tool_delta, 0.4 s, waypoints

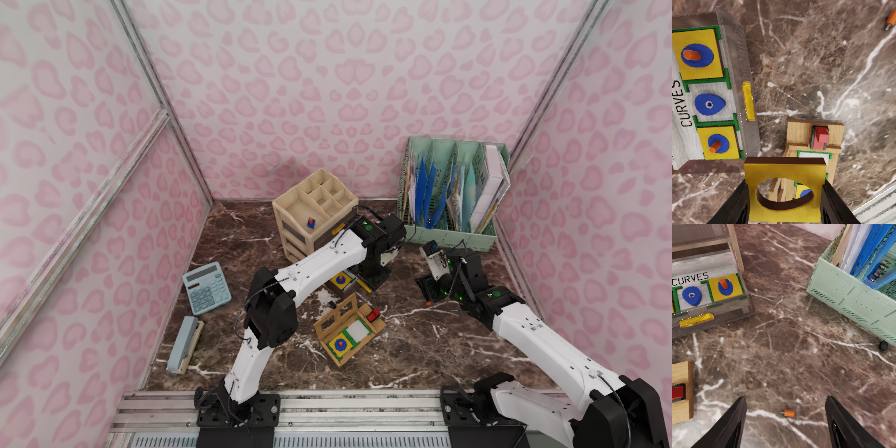R 252 735 418, -24 71 67, 90 -9 42, 64. L 85 733 405, 9 99 10, 68 1 -73, 50. Camera 887, -1 77 64, 100 1 0

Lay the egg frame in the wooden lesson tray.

R500500500500500500501 L470541473497507499489
